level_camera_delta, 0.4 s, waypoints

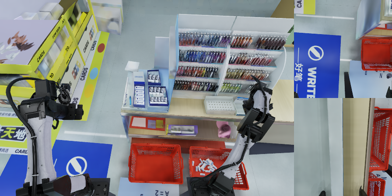R 634 939 512, 23 97 -5, -5 -4 -100, 32. L -338 658 368, 1 90 44, 100 0 -1, 92. Camera 955, 0 83 56, 100 0 0

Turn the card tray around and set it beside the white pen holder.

R501456488502500500537 L500500500500500500500
